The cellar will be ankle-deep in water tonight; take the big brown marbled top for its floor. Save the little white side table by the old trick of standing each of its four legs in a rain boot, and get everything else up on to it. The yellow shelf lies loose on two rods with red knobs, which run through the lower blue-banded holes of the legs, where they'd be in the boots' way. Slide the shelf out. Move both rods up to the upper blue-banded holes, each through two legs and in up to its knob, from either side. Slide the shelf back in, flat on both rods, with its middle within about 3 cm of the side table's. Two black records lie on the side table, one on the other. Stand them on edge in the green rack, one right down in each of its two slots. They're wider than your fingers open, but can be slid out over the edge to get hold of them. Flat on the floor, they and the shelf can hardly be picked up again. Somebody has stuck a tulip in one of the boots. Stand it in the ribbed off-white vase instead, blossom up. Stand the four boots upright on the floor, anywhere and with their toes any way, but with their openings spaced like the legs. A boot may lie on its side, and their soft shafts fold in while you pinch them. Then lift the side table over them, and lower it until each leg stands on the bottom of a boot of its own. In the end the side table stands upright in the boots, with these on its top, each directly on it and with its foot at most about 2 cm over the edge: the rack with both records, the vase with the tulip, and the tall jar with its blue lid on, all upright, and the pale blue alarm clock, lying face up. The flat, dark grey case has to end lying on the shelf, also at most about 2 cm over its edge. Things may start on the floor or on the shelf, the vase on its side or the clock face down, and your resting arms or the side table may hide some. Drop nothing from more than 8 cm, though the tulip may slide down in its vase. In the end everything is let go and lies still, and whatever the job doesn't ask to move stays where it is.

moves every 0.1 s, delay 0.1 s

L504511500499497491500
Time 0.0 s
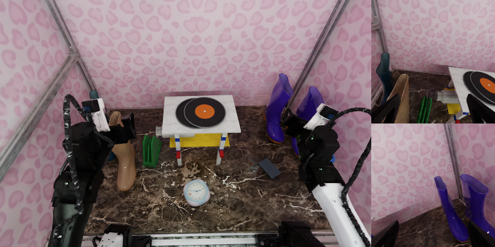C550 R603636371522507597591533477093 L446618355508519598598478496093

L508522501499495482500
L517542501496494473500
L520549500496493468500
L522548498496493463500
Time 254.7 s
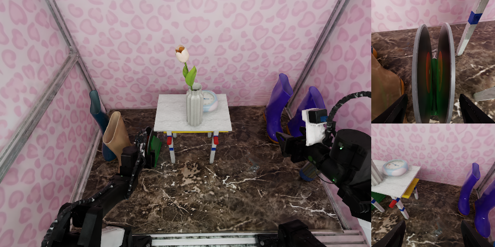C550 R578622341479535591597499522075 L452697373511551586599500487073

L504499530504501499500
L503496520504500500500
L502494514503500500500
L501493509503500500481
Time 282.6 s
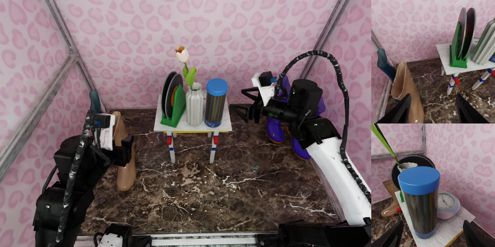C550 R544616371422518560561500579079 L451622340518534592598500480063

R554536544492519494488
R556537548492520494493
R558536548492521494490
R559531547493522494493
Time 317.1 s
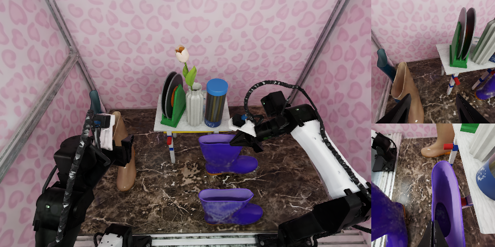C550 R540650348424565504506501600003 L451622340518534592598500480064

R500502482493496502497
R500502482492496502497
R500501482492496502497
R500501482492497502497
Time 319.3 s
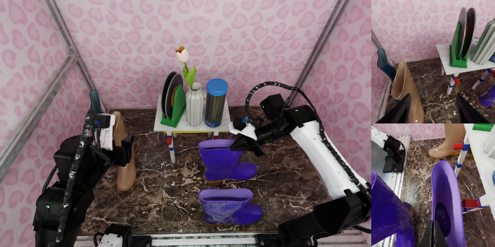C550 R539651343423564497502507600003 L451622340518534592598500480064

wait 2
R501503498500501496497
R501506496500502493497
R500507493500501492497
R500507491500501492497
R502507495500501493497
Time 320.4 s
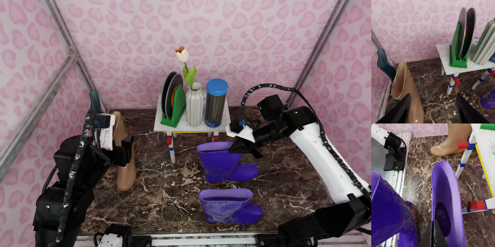C550 R538651341425567497502507600003 L451622340518534592598500480064

R504507501500501496497
R504506500500501496497
R503505500500501497497
R502504499
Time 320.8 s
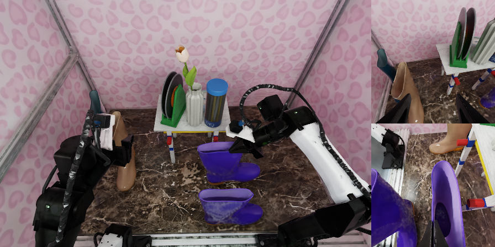C550 R539651341427568498503506600003 L451622340518534592598500480064

R501503499
R500503498
R500503499
R500503499
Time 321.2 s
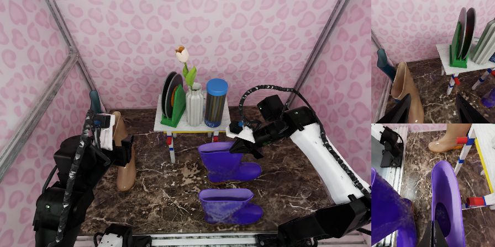C550 R539652341428569499503506600003 L451622340518534592598500480064

hold
hold
hold
R499505502
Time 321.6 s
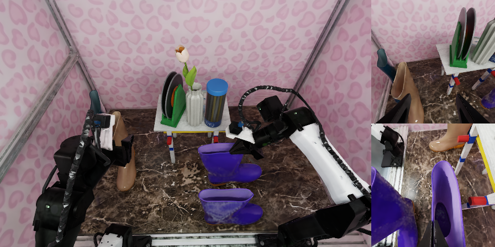C550 R539652341428570498503507600003 L451622340518534592598500480064

R499510504501500501497
R499514504
R499514504
R499510503
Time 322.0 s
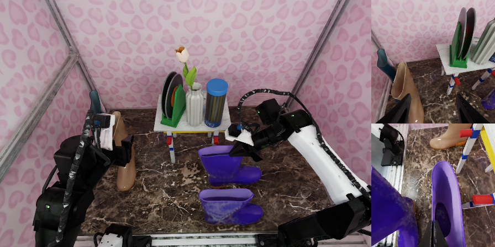C550 R539656340428570497504508600003 L451622340518534592598500480064

R499513504501500500497
R498513506
R497512508
R497512509
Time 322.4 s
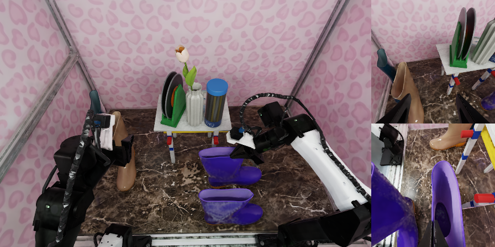C550 R540656338428569499504505600003 L451622340518534592598500480064

R497512509
R497512509
R497512509
R497512509
R497511508
R497511508
R497512508
R497512508
R498512508
R498512508
R498512507
R498512508
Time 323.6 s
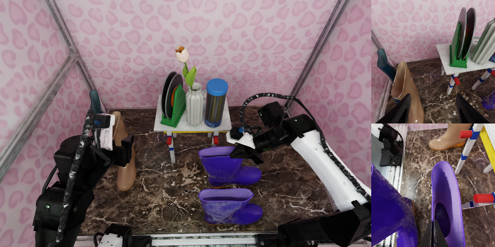C550 R539656339427569499504505600003 L451622340518534592598500480064

R498512507
R498505506498499499514
R498498504497499500500
R498492503497499502500
R499485499498499504490
R502487496497499505490
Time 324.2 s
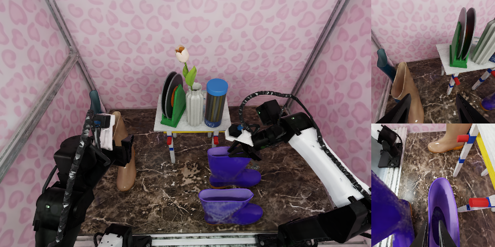C550 R538655341426567500503504600012 L451622340518534592598500480064

R504493495496500504500
R505498495496501502500
R506500496496501500500
R506502495496501499500
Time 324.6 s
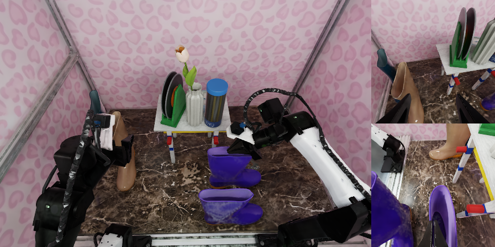C550 R537652341422562499501503600002 L451622340518534592598500480064

R506503495495501498500
R506503495495501498500
R506503494495501498500
R504502495496501498500
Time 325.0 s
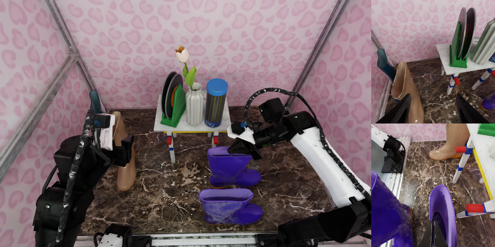C550 R537652341422562499501504600002 L451622340518534592598500480064

R502501497
hold
hold
hold
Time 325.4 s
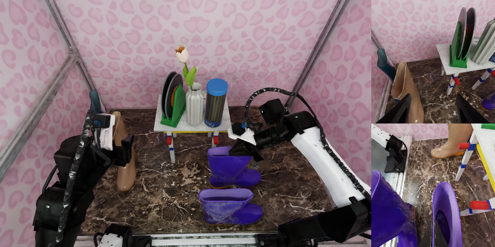C550 R538652340422563497502507600002 L451622340518534592598500480064

hold
R500499502
hold
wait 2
R506490501500503500519 L494509506495499501495
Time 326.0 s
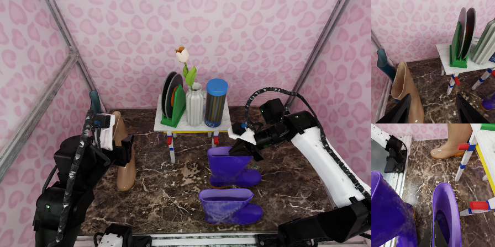C550 R538652340422563497502507600002 L451622340518534592598500480064

R511480502499505500519 L489518512491499503495
R520474506502517502511 L477529522486495504489
R526475508503527504500 L471536528483494505492
R533479505503535506500 L467539530481492505487
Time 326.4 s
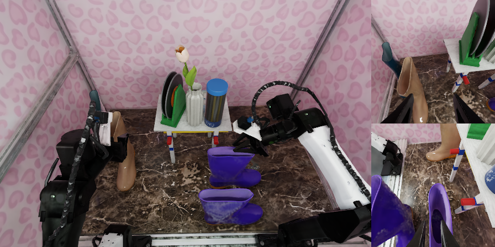C550 R542646342422562506511504599021 L445628345510543590599501488054

R536477505505539507500 L465539530481491505491
R537477508506541507500 L465537530481491505487
R538479512506541507500 L463535530482490505491
R540480515506543507500 L464533529482490505488
